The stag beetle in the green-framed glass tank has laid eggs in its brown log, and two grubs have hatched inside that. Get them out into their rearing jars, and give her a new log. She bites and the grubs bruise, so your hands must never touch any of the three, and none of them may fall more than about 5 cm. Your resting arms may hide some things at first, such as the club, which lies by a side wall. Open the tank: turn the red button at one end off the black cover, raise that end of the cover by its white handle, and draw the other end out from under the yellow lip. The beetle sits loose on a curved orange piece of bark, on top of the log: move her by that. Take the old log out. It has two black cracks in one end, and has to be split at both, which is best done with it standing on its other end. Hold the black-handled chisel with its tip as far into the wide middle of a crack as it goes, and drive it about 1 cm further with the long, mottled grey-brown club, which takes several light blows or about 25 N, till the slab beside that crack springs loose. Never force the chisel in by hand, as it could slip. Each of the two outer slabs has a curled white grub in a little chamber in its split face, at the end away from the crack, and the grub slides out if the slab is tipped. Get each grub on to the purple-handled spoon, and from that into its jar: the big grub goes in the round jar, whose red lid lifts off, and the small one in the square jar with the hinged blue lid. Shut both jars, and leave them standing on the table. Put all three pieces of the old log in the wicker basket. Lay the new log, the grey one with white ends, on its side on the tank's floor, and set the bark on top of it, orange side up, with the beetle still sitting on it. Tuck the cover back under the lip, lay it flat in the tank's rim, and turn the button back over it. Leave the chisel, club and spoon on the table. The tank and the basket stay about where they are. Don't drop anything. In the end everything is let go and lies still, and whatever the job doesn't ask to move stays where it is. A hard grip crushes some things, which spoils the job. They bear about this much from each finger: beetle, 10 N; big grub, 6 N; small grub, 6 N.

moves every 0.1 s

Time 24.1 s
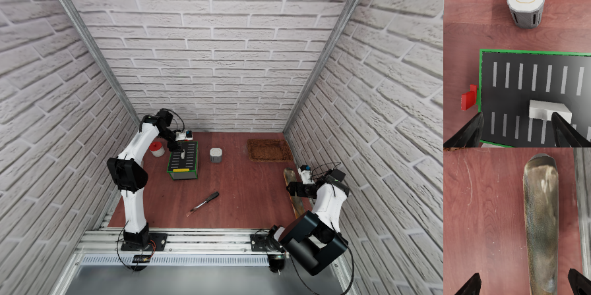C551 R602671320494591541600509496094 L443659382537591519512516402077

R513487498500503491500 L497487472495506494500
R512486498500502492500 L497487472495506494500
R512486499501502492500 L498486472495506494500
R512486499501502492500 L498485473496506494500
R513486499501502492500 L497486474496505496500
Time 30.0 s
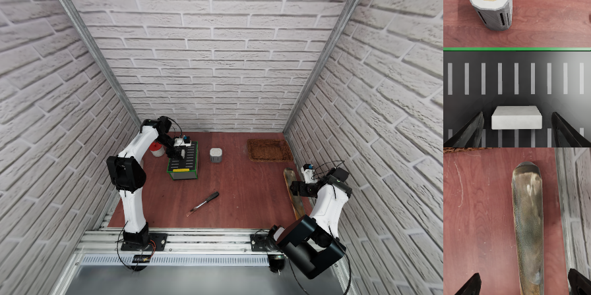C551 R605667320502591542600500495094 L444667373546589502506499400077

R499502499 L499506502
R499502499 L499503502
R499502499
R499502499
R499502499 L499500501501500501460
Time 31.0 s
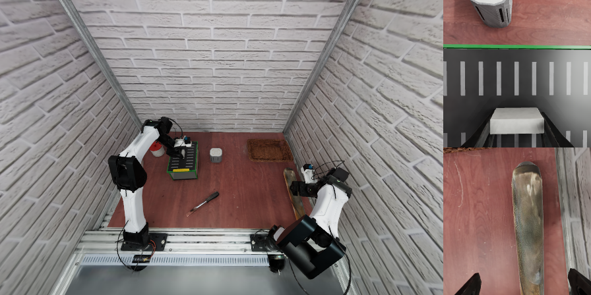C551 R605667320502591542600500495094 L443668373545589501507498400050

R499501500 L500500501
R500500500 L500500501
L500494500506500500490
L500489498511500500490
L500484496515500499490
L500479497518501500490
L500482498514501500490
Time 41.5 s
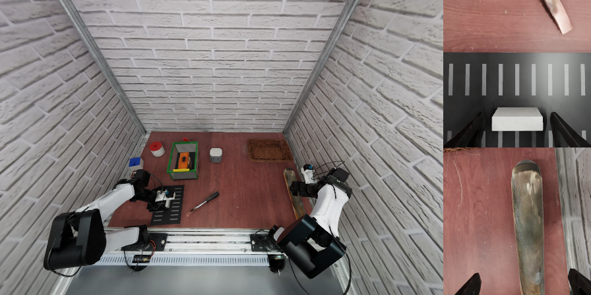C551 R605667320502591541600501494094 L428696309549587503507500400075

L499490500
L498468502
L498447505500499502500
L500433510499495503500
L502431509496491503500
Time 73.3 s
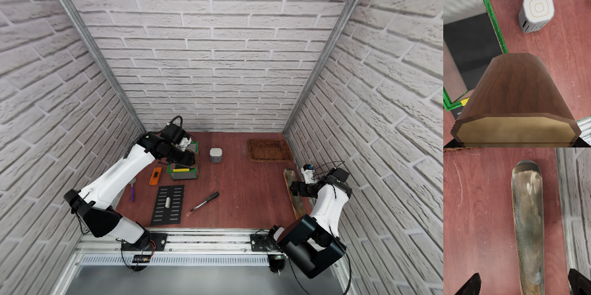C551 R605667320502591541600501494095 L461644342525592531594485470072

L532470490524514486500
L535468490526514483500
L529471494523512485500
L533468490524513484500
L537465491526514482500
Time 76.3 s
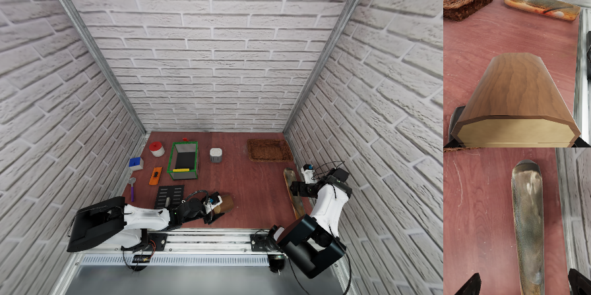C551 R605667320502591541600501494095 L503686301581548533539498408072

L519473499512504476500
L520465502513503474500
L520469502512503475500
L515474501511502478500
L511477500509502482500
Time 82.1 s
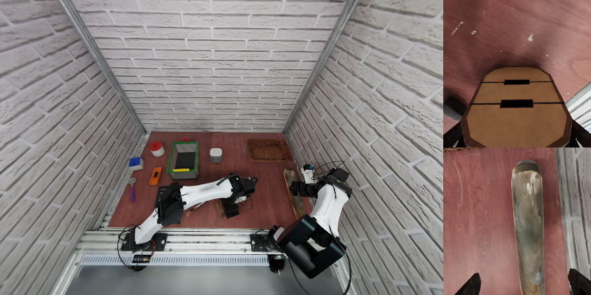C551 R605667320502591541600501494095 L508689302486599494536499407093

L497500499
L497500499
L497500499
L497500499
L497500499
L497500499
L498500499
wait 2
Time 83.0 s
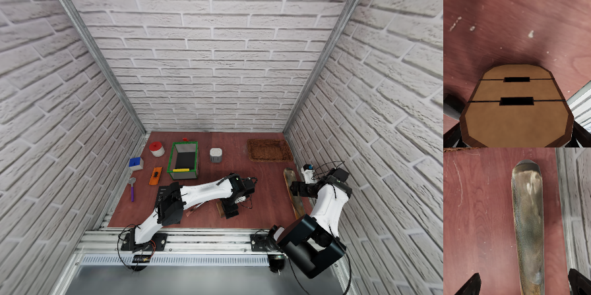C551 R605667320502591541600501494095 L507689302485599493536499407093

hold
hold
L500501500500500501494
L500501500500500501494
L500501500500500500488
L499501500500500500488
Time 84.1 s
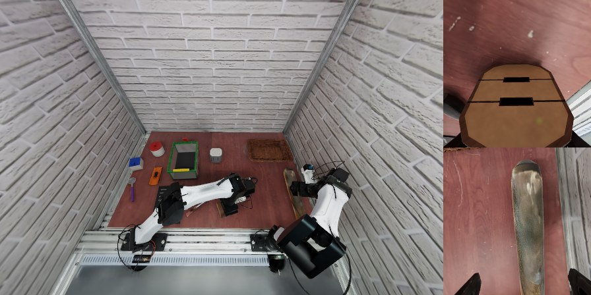C551 R605667320502591541600501494095 L507689302484598493536499407072

L500500500500500500494
L500500500500500500494
L500500500500500500504
L501482501503499493500
L501463502505499486500
L505456510507498479500
L510449519508498473500
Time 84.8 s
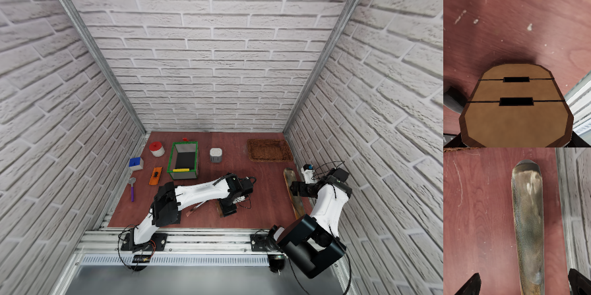C551 R605667320502591541600501494095 L506685301490599496537499407072

L519454530509497468500
L523464537508497466500
L525472541508498465500
L528474541508499464500
L533471541509500462500
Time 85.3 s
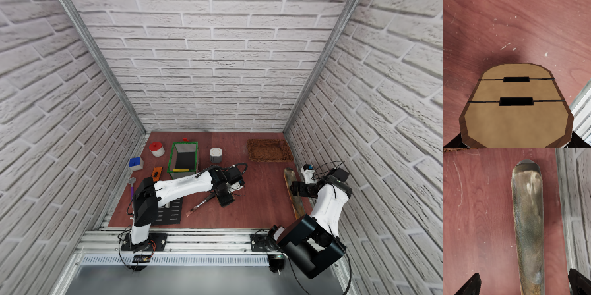C551 R605667320502591541600501494095 L507681313518598502542494410072

L537465542511501460500
L539462544513502459500
L539461544515502458500
L539461545517503458500
L540460546519503458500
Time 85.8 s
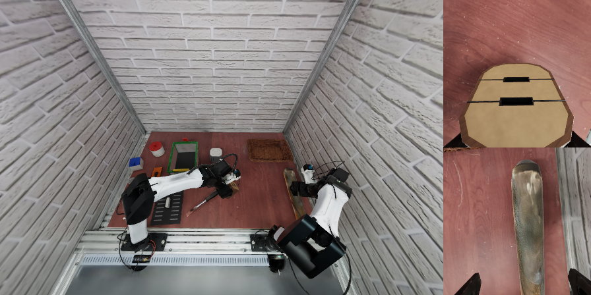C551 R605667320502591541600501494095 L512684326546588509543487411072

L541458548521504457500
L541456549523505457500
L541456550525505457500
L540460550526505458500
L538466549527506459500
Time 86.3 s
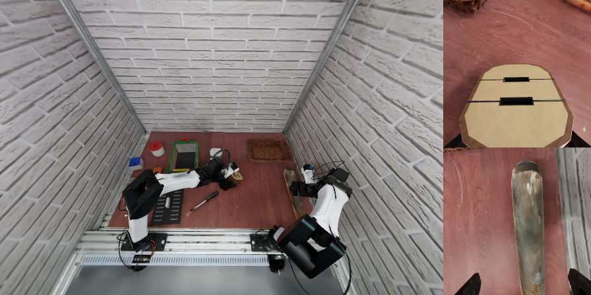C551 R605667320502591541600501494095 L520686341572566522540487409072

L534469546528506461500
L531469543528505462500
L525474537526504466500
L517474528522503472500
L510479519517503480500
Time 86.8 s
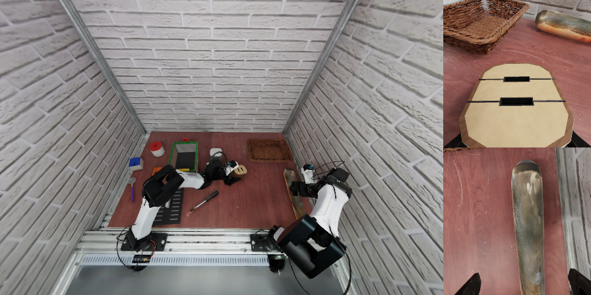C551 R605667320502591541600501494095 L529690353588537529533494406072

L505482513513502485500
L503486510511501489500
L502489509509500491500
L501491507508500492500
L500493507507500493500
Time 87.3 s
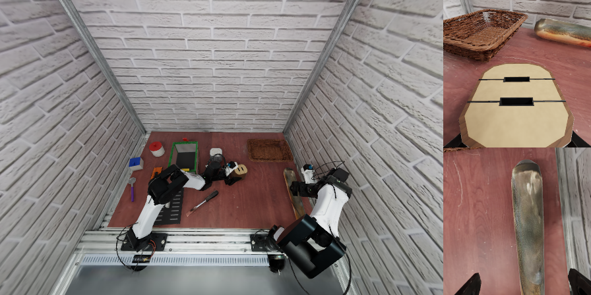C551 R605667320502591541600501494095 L531691354591529530532497405072

L499495506506500494500
L499498506505500495500
L498500505504500496500
L498500505503500497500
L497499505503500497500
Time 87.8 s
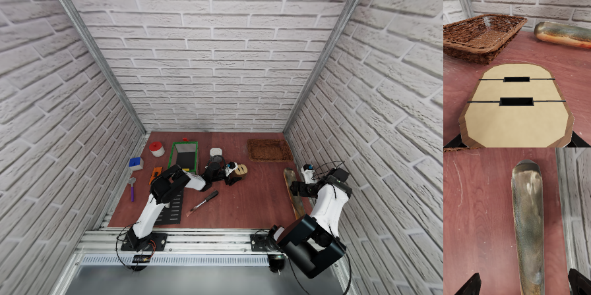C551 R605667320502591541600501494095 L531691355592526530532498405072

L497499505502500498500
L497499505502500498500
L497499505
L497499505
L497499504
L497499504
L497499504
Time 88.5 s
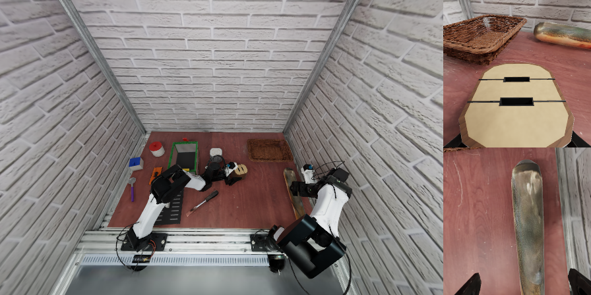C551 R605667320502591541600501494095 L531691355592525530531498405072

L497499504
L497499504
L497499504
L498498503
L498498503
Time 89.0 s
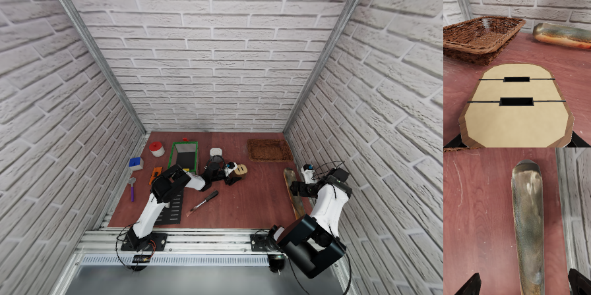C551 R605667320502591541600501494095 L531691355593524529530499405072

L498498503
L498498503
L498498503
L499498502
L499498502
L500498501
L500498501
L500498501
L500498501
L500498501
L500498501
L500498501
L500498501
hold
L500499500500499500523
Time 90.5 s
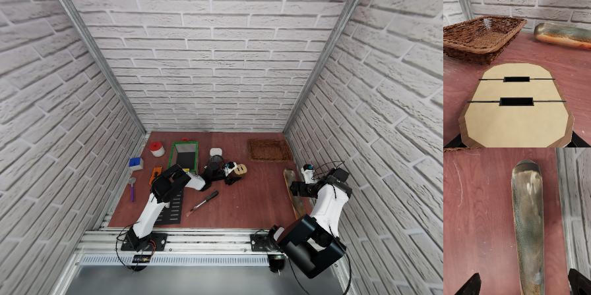C551 R605667320502591541600501494095 L531692356592524530531499405075

L500500499500500500523
L501499498500501500515
L502499495500503499500
L502483492499504499500
L500466491499504499500
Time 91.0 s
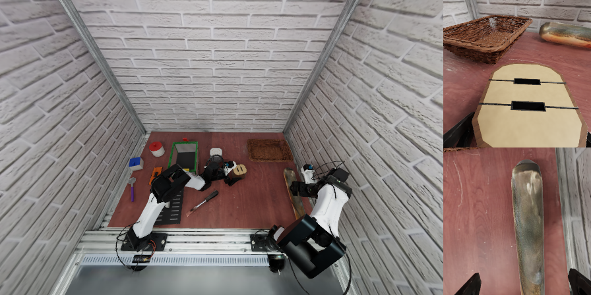C551 R605667320502591541600501494095 L530692357591525533534499406093

L499450491499504499500
L498433491501504498500
L495429493502499498500
L490439494500495499500
L484464496498488501500
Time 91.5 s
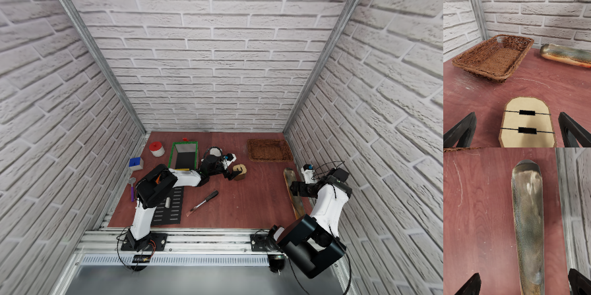C551 R605667320502591541600501494095 L527671359590523538539501408093

L481484498496483502500
L479496501495479502500
L480497502496478502500
L481490502497477500500
L480483503499477499500
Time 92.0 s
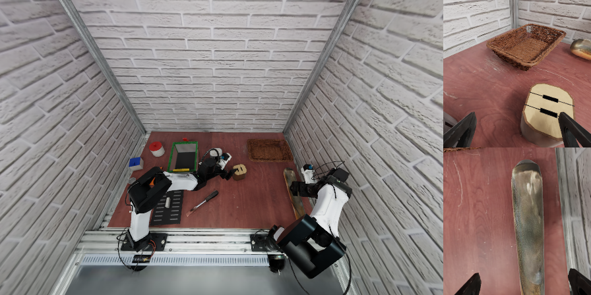C551 R605667320502591541600501494095 L517675362574530561564500423093

L479481505500476498500
L478482506500475498500
L478485505499475499500
L477487504499475499500
L476487504500475499500
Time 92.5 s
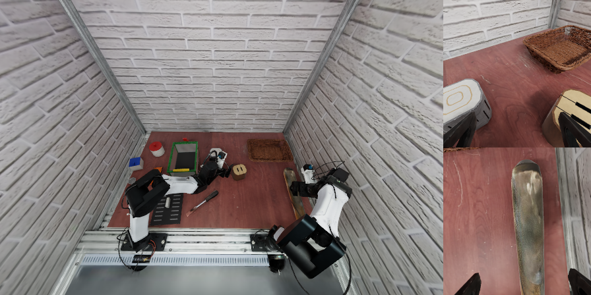C551 R605667320502591541600501494095 L508674366549532581585502448093

L476487504500475498500
L476487504501475498500
L477487505501475498500
L479487506503475498500
L480488507504475497500
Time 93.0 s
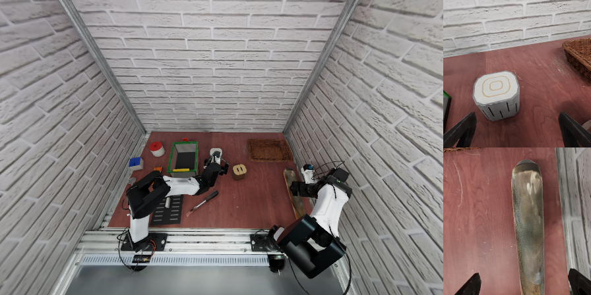C551 R605667320502591541600501494095 L498673370520530593598503478093

L488492503503483498500
L491502502502487499500
L494507501501490500500
L497506502501492500500
L501503501501494499500
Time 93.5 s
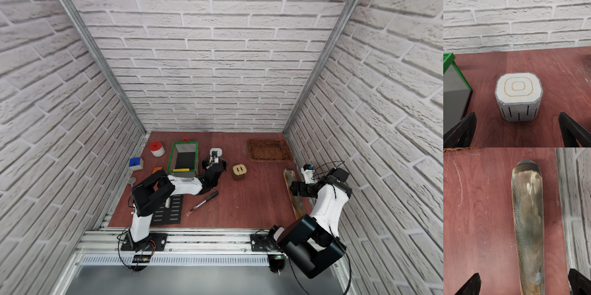C551 R605667320502591541600501494095 L492675372501527596600505497093

L504500501501497498500
L507500501
L508502501
L508503502
L509501502501502497500
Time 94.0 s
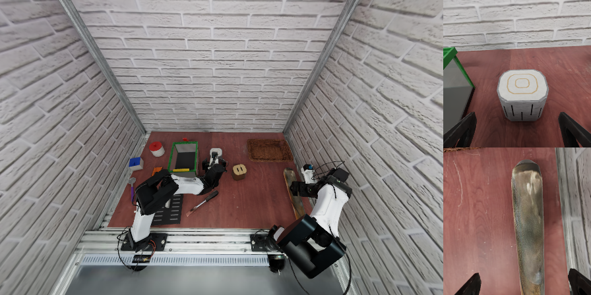C551 R605667320502591541600501494095 L491678373498527596600506500093

L510497501501503497500
L511494500501503497500
L510492499501503497500
L510493499501503497500
L510494499501503497500
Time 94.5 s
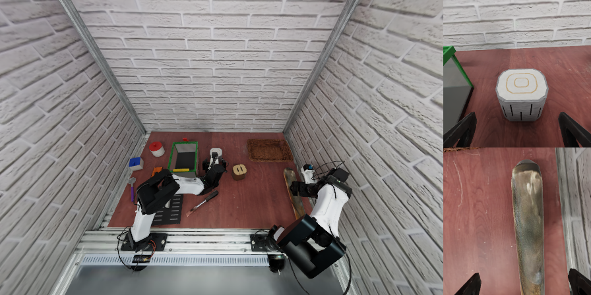C551 R605667320502591541600501494095 L492678373498527596600505500093

L510494499501503498500
L510494499501503498500
L509495499500503498500
L509495499500503498500
L509495499500503498500
L509495499500503498500
L509495499500503498500
L509495499500503498500
L509495499500503498500
L509495499500503498500
L509496498500503498500
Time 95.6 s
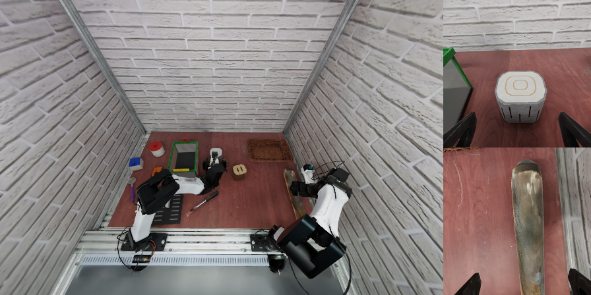C551 R605667320502591541600501494095 L492677373499526597600504500093

L507497498
L505499499
L503499499
L503499499
L503499499
L503499499
L503499499
L502499499
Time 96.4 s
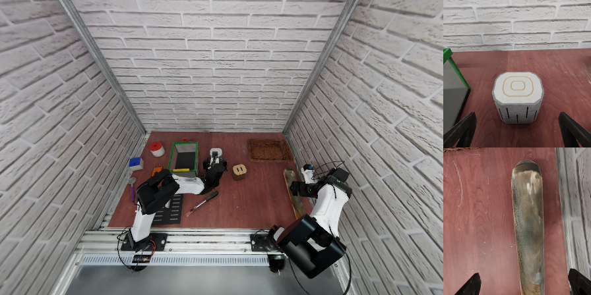C551 R605667320502591541600501494095 L493677373500526596600503499093

L502499499
hold
hold
hold
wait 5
L501501505500499500500
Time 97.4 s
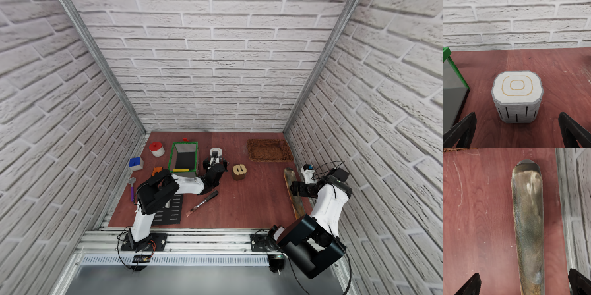C551 R605667320502591541600501494095 L493677373500527596600503499093

L501504510
L501510515
L499520518
L497529519
L495528521
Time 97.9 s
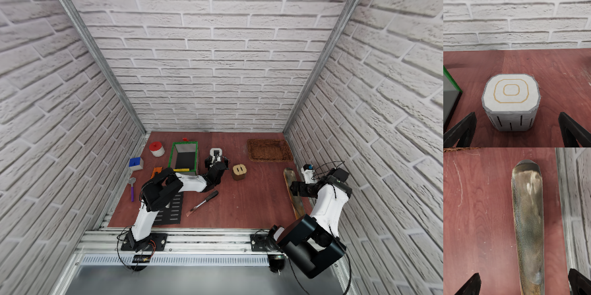C551 R605667320502591541600501494095 L495680378501527596600502499093

L496522521
L498517519
L499513516
L498510511
L497511509
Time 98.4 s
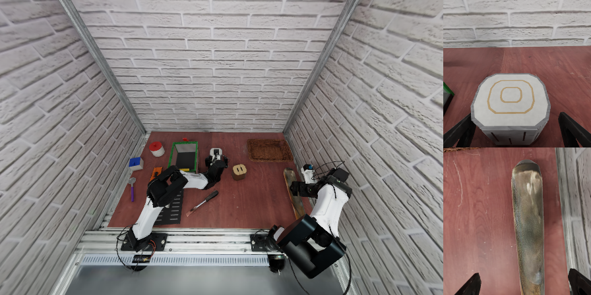C551 R605667320502591541600501494095 L495685383500527596600502499093

L497511509
L498512511
L498514511
L498514510
L498513508
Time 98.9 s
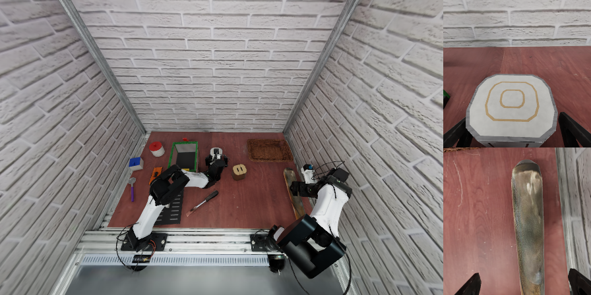C551 R605667320502591541600501494095 L495687386500527596600501499094

L498511506
L498509504
L498508503
L498507503
L497508503
L497508503
L497508503
L497508503
L498508503
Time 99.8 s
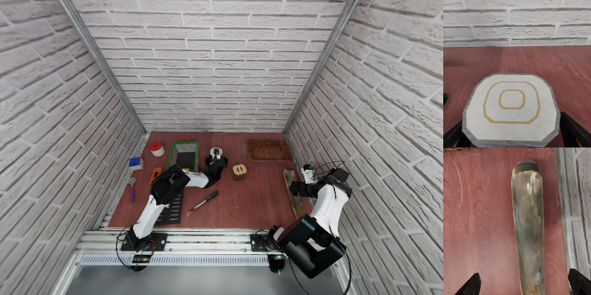C551 R605667320502591541600501494095 L495688387501527596600502499094

L498507503
L498504502
L498500502
L498499502
L498500502
L498500502
L498500501
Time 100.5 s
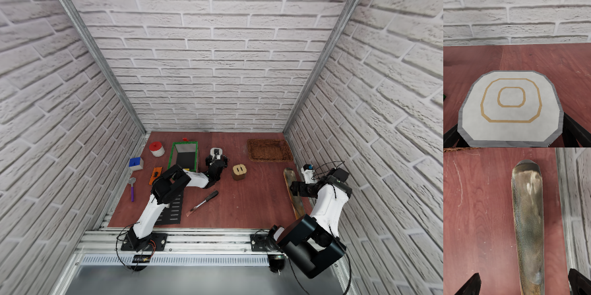C551 R605667320502591541600501494095 L495689387501527596600502499094

L498501501
L498501501
L498501501
L498501501
L498501501
L497501503
L497501504
L497502506500501500500
L498502506
L499503504
L500502502
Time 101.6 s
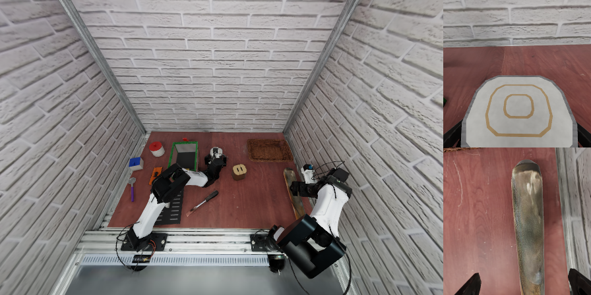C551 R605667320502591541600501494095 L493689389501527596600502499094

L502502500
L502501499
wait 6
L501501499500501500494
L500501500500501500494
L500501500500501500488
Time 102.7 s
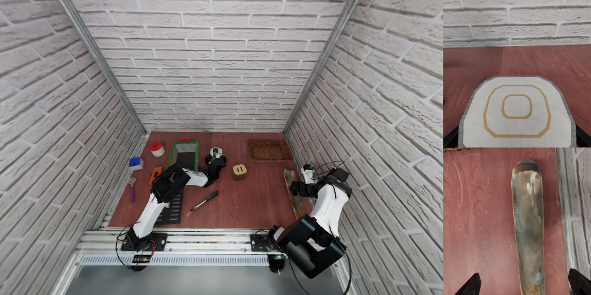C551 R605667320502591541600501494095 L494689389502527596600502498088

L500501499500500501488
L499501499500500501488
L499501499500500501488
L499501500500500501494
L499501499500500501494
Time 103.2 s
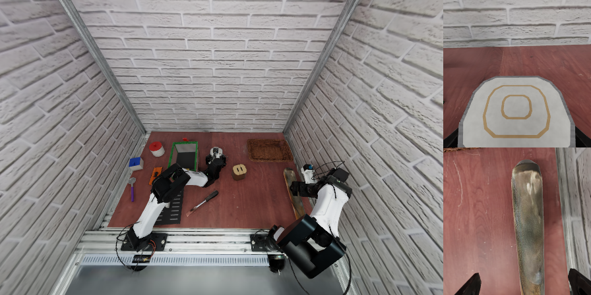C551 R605667320502591541600501494095 L494689389502527596600502497084

L499501499500500501494
L499501499500500501504
L499479496
L499457493
L498436490
L497416489
L499421492504499497500
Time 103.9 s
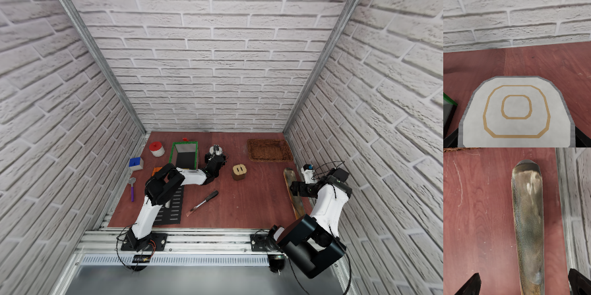C551 R605667320502591541600501494095 L493681387501531595600507496084

L496415490503499495500
L492414490501499496500
L492429491501498496500
L482426489496499495500
L472428485490499495500
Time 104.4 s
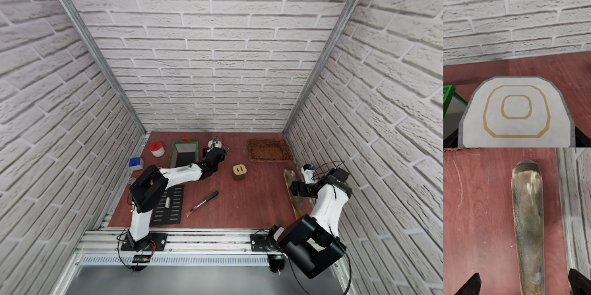C551 R605667320502591541600501494095 L491664384502537593599509494084

L462436481484500497500
L455439481482499497500
L462452485486498497500
L462464482483499497500
L462472477480500498500
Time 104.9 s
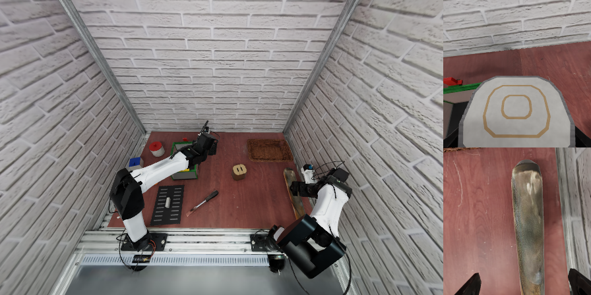C551 R605667320502591541600501494095 L479651381501555584599508493084

L458474474477499497500
L453468473477498495500
L452468472478496493500
L454473470478496493500
L457481468477495492500
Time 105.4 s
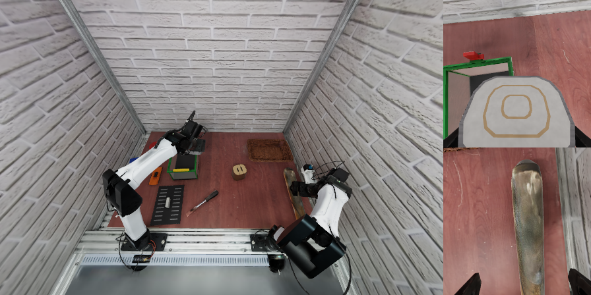C551 R605667320502591541600501494095 L463649375501581559600503493084

L460488467476495492500
L462494468476495492500
L466499471477495493500
L476503475481496495500
L482505477483497496500
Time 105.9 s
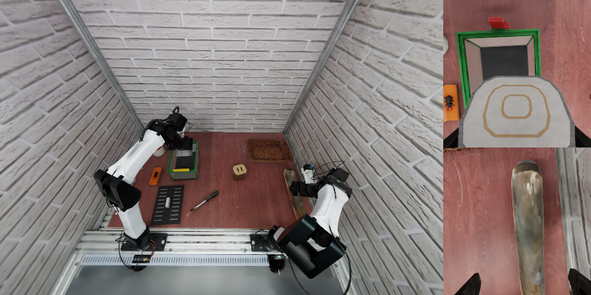C551 R605667320502591541600501494095 L450648369505592538600495500084

L486504479485498496500
L487501482488498496500
L487499485490498497500
L490496487493499498500
L495496489495500499500
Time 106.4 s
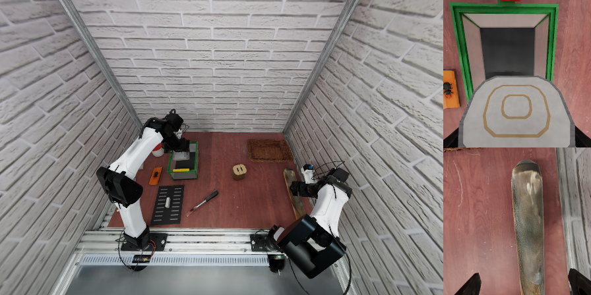C551 R605667320502591541600501494095 L446652365507597524600492504084

L497498490496500500500
L497499491496499500500
L497501491496499501500
L496500492497499501500
L496497492
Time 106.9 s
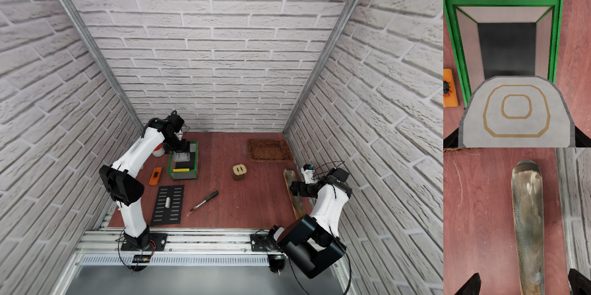C551 R605667320502591541600501494095 L446654364507598520600492504084

L496495491
L496495491
L496495491
L496495491
L496495491
L496495491
L496495492
L496495492
L497495494
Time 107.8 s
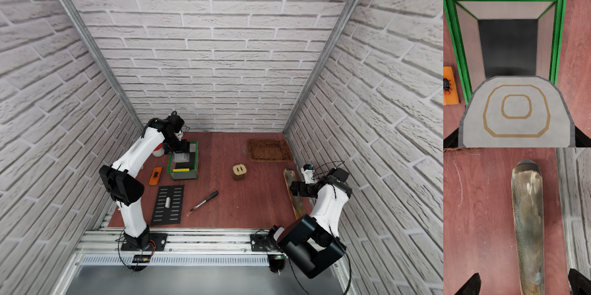C551 R605667320502591541600501494095 L446654363506598518600493504084

L498494496
L498494496
L498494496
L498494497
L498494497
L498494497
L498494497
L498494497
L498494497
L498494497
L498494497
L498494497
L498494498
L499494498
L499494498
L499495498
L498503499497499501500
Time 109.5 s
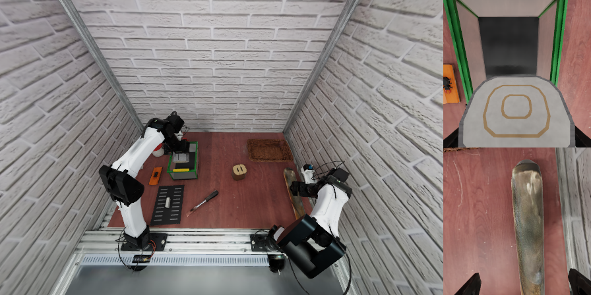C551 R605667320502591541600501494095 L445654363506598517600493504084

L497510500492499503500
L497521500489499505500
L498532503488498505500
L497544501485498505500
L497548500484499505500
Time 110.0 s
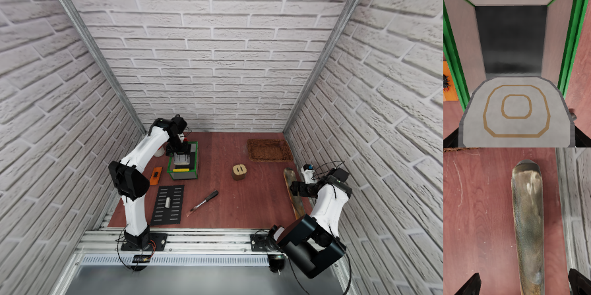C551 R605667320502591541600501494095 L445662363502600507600497505084

L497549499486499503500
L498547499489499502500
L499535498492500501500
L500532500494500500500
L501531501494500499500
